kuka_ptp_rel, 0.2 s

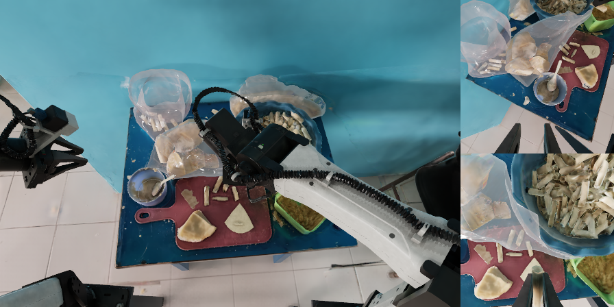R joints 50 102 88 -60 17 46, 287 -40 165, 39 2 -92, 4 -100 -1, 11. L joints 23 76 72 -78 44 78, 260 296 237, 37 -59 -72, -85 -53 0, 24. Camera 29 -20 735, 46 3 -89, 6 -100 0

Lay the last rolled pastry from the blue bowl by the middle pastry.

R: PTP_REL {A1 2.48, A2 1.45, A3 0.78, A4 0.06, A5 -0.82, A6 2.51}
R: GRIP(8.7)
L: GRIP(24.0)
